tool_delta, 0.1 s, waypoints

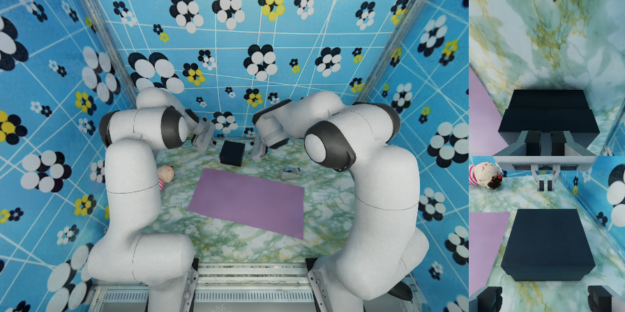R 86 775 685, -64 76 15, 22 0 98, 69. L -119 784 731, 65 75 -15, 22 1 98, 7. Camera 881, -1 77 63, 100 1 0

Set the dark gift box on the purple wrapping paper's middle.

R496504509500502500501 L501502502500499500502
